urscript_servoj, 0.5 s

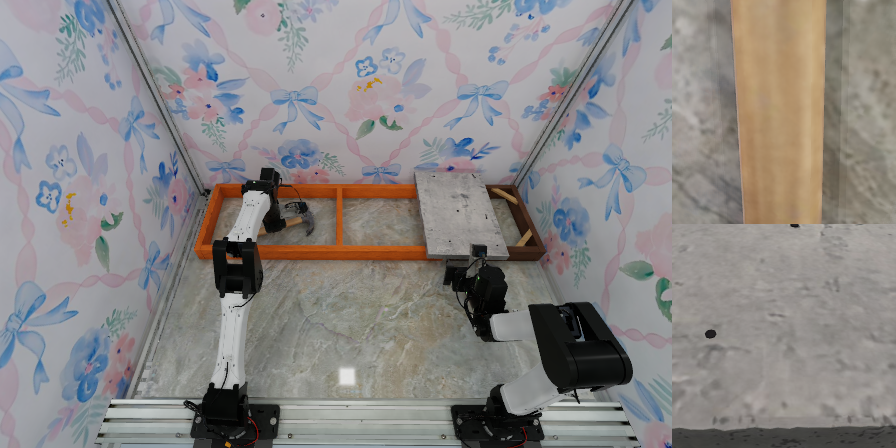R joints 3 92 21 50 7 0, 390 -304 74, 93 -7 -36, -6 -100 4, 93. L joints -3 152 145 -67 0 67, 567 274 22, 26 -2 -97, -91 -34 -24, 26. Camera -108 68 889, 62 1 -79, 1 -100 0
servoj([0.0569, 1.6099, 0.3616, 0.8773, 0.1243, 0.0017]) # right
rq_move(0) # right
servoj([-0.0476, 2.6583, 2.5260, -1.1695, 0.0037, 1.1656]) # left
rq_move(183) # left

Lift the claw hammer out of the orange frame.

servoj([-0.0505, 2.6157, 2.5444, -1.1554, -0.0173, 1.1701]) # left
rq_move(255) # left
